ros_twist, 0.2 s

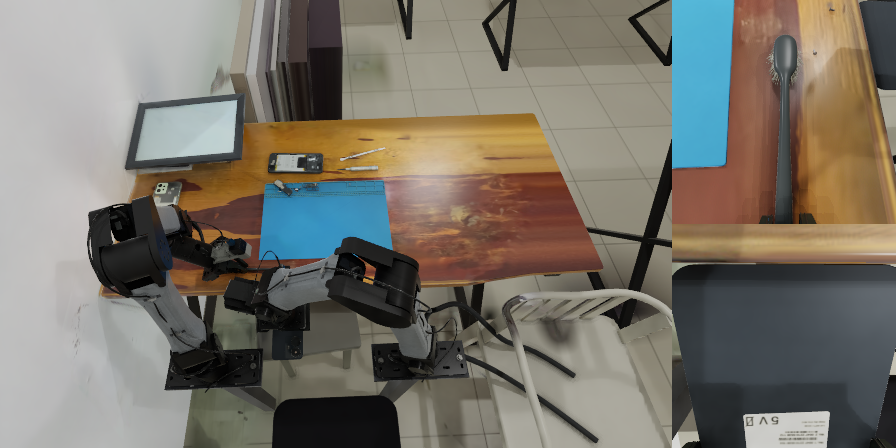R 107 73 -3, 12 -1 -99, 0 -100 1, 73. L 242 188 18, -3 -71 -70, -100 4 0, 13. Camera -168 -43 890, 52 -1 -85, -4 -100 -1

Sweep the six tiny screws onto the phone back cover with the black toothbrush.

right_twist: {linear: {x: 0.000, y: 0.000, z: 0.000}, angular: {x: 0.00, y: 0.00, z: 0.00}}
right_gripper: {position: 0.067}
left_twist: {linear: {x: 0.000, y: 0.000, z: 0.000}, angular: {x: 0.00, y: 0.00, z: 0.00}}
left_gripper: {position: 0.000}
